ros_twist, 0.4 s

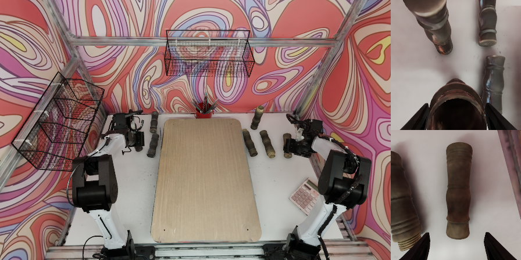R 430 -424 65, 44 -3 -90, -24 -97 -9, 67. L 475 338 100, 55 4 -83, 8 -100 1, 66. Camera -112 61 894, 63 -2 -78, -2 -100 1

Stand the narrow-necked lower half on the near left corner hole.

right_twist: {linear: {x: 0.000, y: 0.000, z: 0.000}, angular: {x: 0.00, y: 0.00, z: 0.00}}
right_gripper: {position: 0.066}
left_twist: {linear: {x: 0.013, y: 0.000, z: -0.018}, angular: {x: -0.02, y: 0.00, z: 0.00}}
left_gripper: {position: 0.066}
